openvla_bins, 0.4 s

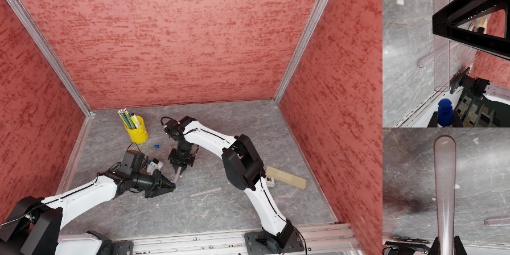R -54 189 796, -21 83 52, 96 28 -6, 14. L -76 234 721, 86 32 40, 50 -71 -51, 14. Camera 816, -2 -62 -79

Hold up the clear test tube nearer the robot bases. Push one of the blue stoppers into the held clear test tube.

128 128 128 128 128 128 0 128 127 129 128 128 128 0
